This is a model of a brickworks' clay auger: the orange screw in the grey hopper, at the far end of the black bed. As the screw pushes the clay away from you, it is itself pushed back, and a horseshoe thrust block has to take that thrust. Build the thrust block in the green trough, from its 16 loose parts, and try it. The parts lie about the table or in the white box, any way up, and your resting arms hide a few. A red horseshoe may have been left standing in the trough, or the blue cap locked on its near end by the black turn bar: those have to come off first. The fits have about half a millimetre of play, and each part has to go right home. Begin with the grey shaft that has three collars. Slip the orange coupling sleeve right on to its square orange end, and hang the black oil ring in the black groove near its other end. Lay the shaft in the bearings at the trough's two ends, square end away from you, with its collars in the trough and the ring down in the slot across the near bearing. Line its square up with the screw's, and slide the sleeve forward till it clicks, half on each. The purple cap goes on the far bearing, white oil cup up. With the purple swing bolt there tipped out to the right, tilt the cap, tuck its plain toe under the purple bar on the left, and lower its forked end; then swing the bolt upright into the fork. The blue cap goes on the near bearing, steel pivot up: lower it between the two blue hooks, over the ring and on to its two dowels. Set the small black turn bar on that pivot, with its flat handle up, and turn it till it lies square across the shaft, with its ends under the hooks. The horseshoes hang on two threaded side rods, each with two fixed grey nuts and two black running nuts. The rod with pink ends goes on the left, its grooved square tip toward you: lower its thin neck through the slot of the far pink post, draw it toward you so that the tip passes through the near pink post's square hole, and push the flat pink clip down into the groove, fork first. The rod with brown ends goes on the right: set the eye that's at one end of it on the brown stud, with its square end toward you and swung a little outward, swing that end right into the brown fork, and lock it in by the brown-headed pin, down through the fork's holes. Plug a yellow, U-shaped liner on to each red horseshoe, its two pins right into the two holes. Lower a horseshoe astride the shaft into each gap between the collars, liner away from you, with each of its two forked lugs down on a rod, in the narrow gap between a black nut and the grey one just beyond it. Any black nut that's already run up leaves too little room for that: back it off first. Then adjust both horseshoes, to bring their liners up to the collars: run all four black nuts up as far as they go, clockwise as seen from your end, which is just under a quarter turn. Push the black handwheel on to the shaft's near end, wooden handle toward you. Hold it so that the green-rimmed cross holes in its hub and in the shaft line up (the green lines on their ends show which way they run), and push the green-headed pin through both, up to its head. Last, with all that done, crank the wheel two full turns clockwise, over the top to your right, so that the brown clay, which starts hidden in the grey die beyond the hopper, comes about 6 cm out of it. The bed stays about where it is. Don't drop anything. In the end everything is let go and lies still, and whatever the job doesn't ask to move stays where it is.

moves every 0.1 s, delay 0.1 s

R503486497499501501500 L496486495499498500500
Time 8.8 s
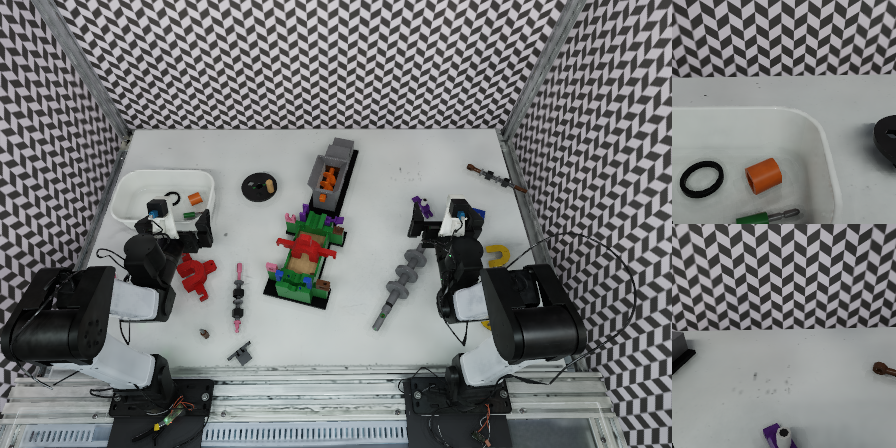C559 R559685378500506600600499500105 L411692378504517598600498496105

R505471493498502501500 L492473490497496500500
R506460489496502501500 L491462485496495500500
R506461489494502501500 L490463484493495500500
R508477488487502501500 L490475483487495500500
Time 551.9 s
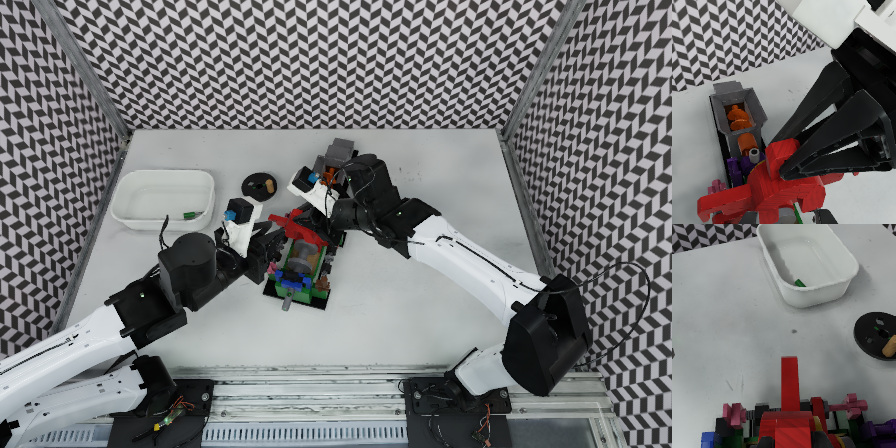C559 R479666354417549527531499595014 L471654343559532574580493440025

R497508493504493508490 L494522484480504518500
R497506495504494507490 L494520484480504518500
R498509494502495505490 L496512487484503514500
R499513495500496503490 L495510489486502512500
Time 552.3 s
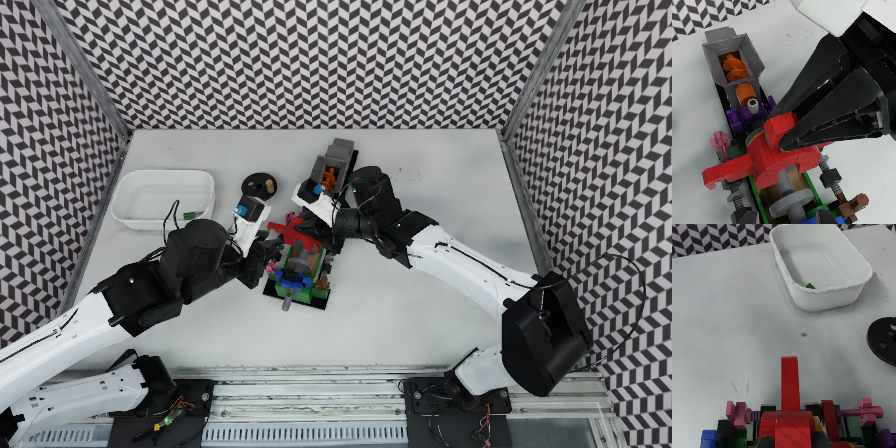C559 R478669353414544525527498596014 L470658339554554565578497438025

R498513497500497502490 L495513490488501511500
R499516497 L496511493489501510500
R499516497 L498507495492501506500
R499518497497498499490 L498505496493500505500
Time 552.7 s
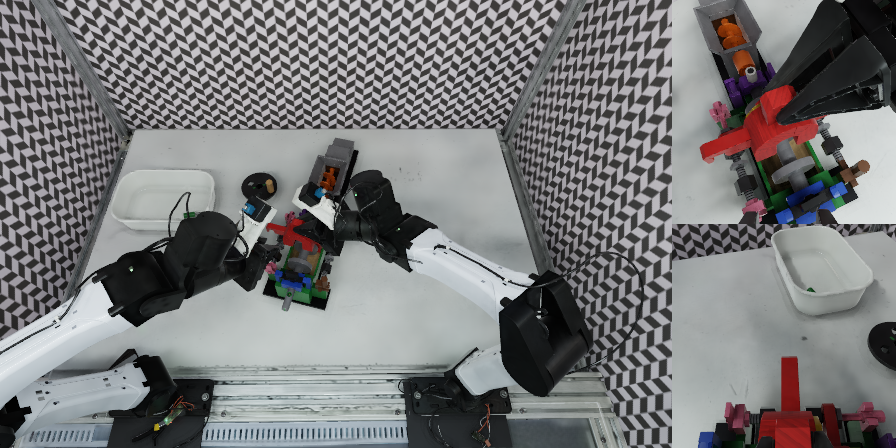C559 R478670354413542526527497596014 L468661337549564560577500437025

R499519497497498499490 L498503497494500505500
R499521497497498499490 L498502498494500505500
R499522497497498498490 L498502498494500505500
R500520496497498498490 L499502498494500504500
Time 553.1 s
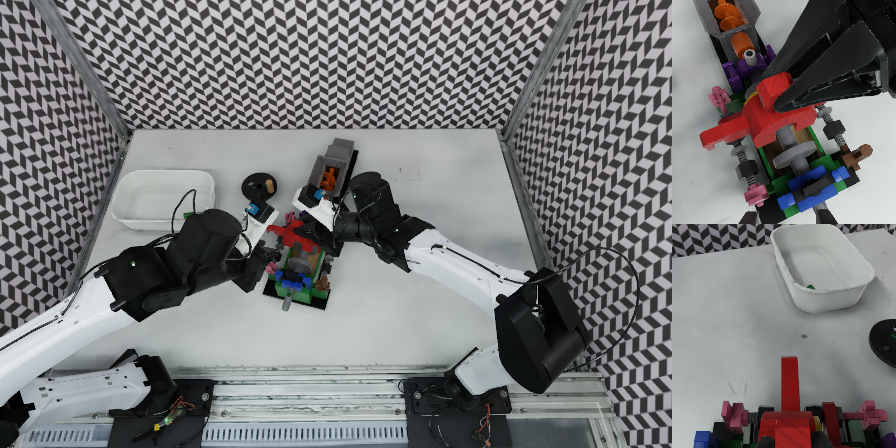C559 R478672354413543525527497596014 L468662336546568557577501437025

R500517496497498499490 L500501498495499503500
R500514496497499499490 L500500499497499501500
R500514496497499499490
R500514496497499499490 L501498500
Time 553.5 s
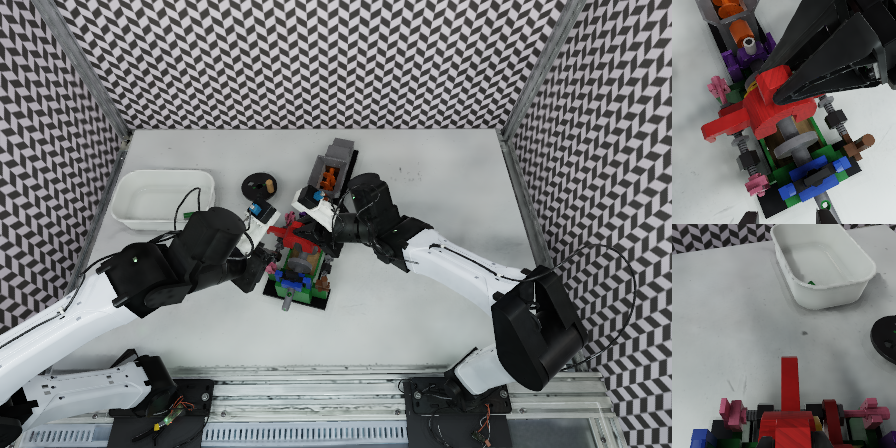C559 R478673354413543525527497596014 L467662336544570556577501436025

R501514496497499499490 L501498500
R501513496497499499490 L501498500
R500507497 L501498500
R499502498
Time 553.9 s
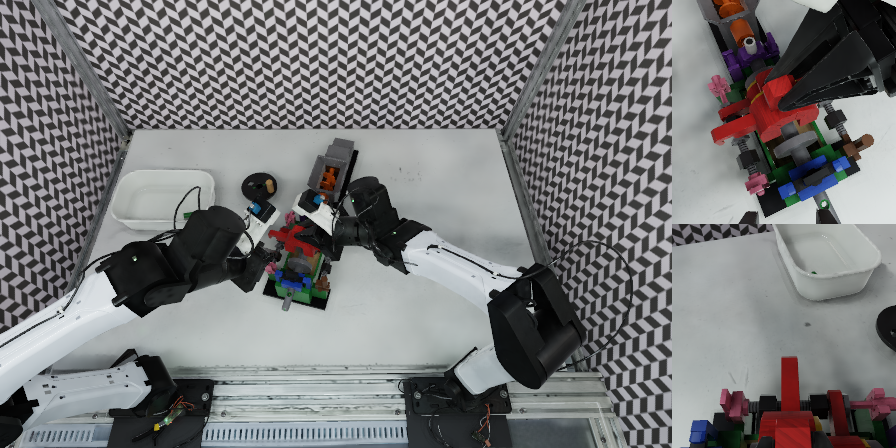C559 R478677353414545524527499596014 L467662336544571555578501437025

R499499498
R499499499
hold
hold
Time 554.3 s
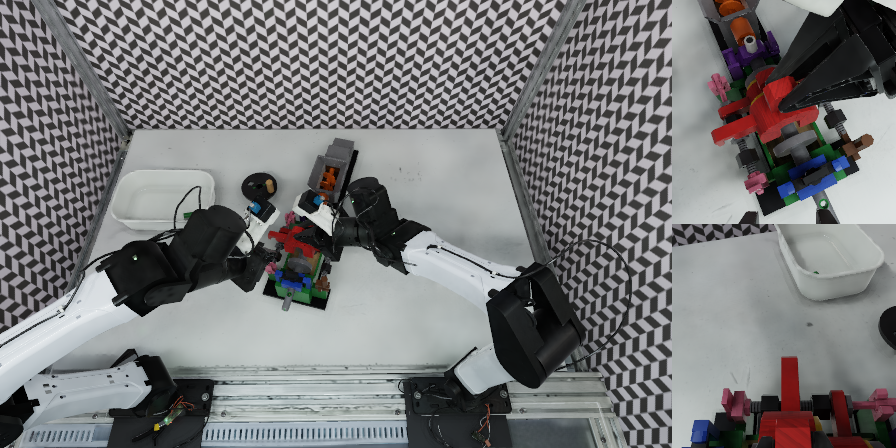C559 R478676353413544524526499597014 L467662336544571555578500437025

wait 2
R501502499
R501503499
R501504499
R501503499
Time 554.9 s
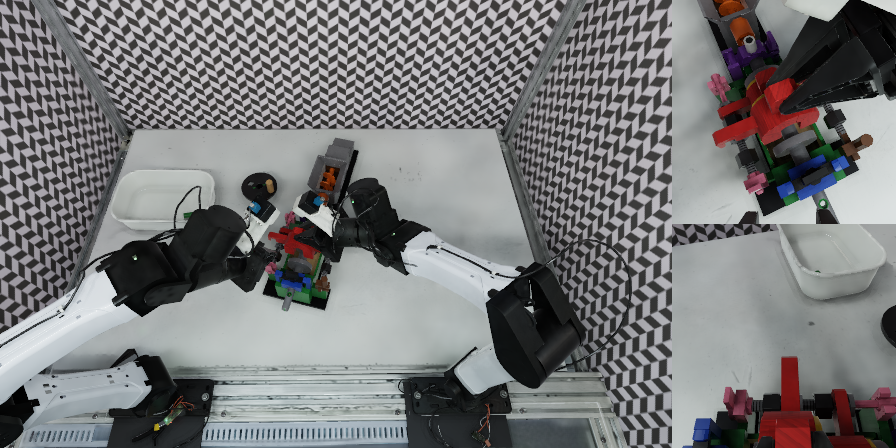C559 R478677353414545523526500597014 L467662336544571555578500437025

R501503500
R501503500
hold
hold
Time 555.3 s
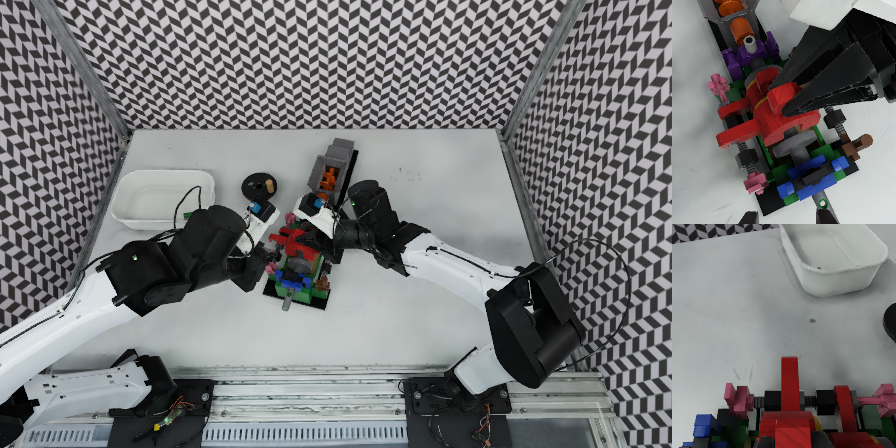C559 R478678352413544523526500597014 L467662336544571555578500437025

hold
hold
hold
hold
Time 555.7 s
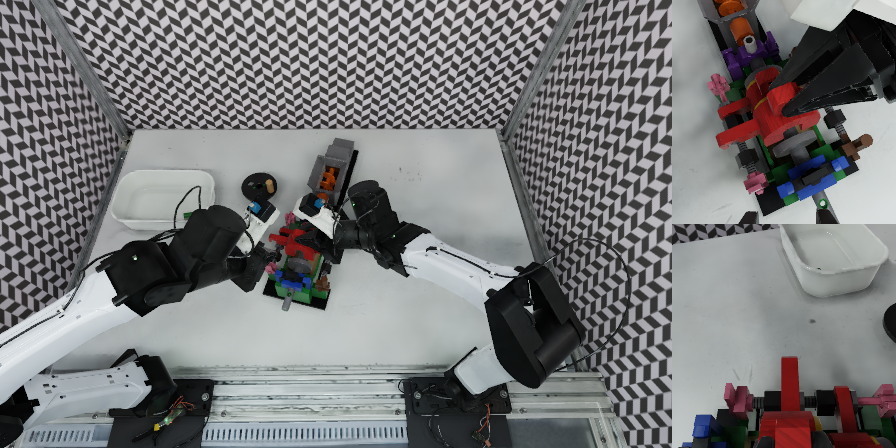C559 R478678353413544523526500597014 L467662336544571555578500437025

hold
R501501501
R501501501
R501502501
R501503501
R500503501
R500503501
R500502501
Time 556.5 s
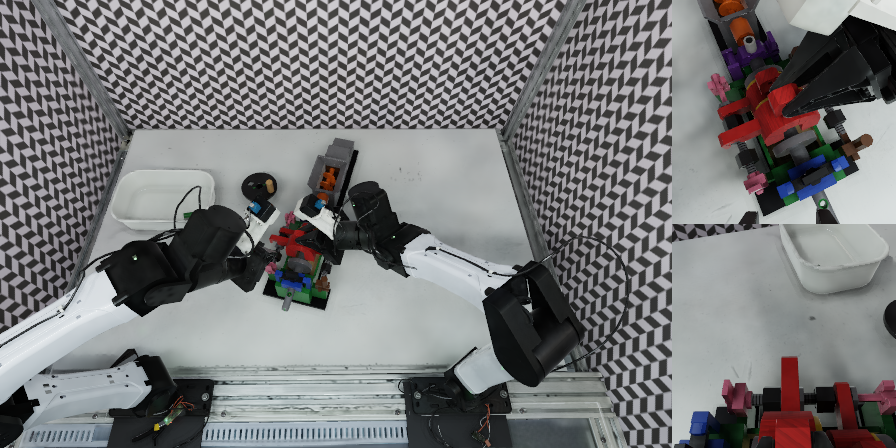C559 R478679353414545523526500597014 L467662336544571555578500437025

R500502501
R500502501
R500503501
R500503501
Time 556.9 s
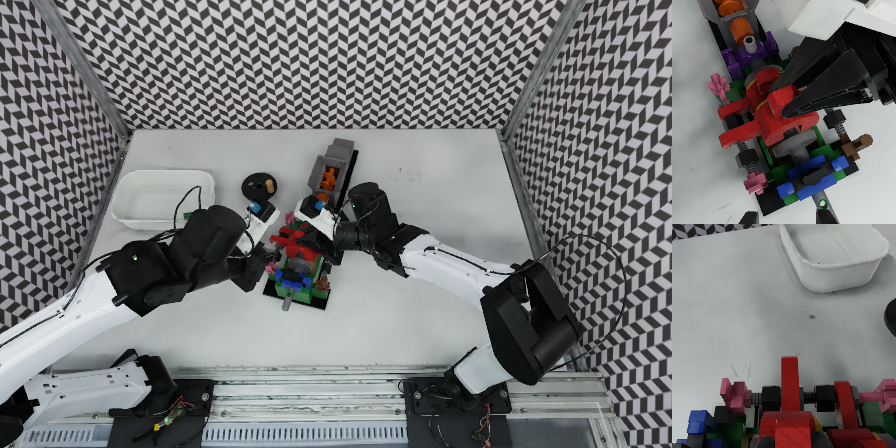C559 R478680353413545523526500597014 L467662336544571555578500437025

R500504501
R500504500
R500505500
R500506501
